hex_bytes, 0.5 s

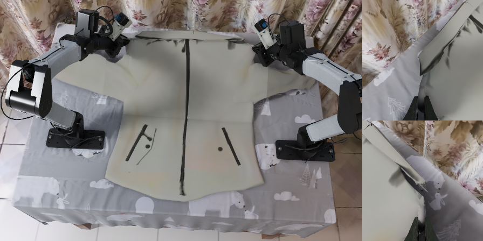R 269 1006 764, -49 63 61, 75 -6 66, 9. L -193 1003 793, 61 60 51, 60 7 -80, 10. Camera 1144, 0 90 43, 100 0 0

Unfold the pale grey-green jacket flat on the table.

7FB7F48008008007FBFFF7FE8077FE80F7F27FDFFF
